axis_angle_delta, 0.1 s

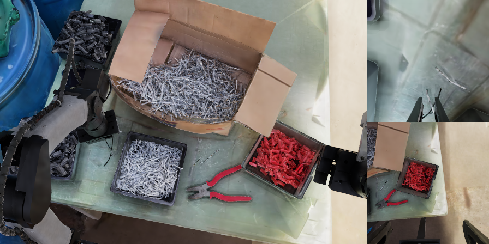R 273 -276 316, 45 0 -89, -1 -100 0, 93. L 310 256 28, 5 2 -100, 51 -86 1, 18. Camera 51 -32 896, 37 9 -92, 24 -97 0

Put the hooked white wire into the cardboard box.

right position: 0.0 0.0 0.0; gripper: 9.3
left position: -0.6 0.0 -1.6; rotation: 0.04 1.00 0.00 2.0; gripper: 1.7
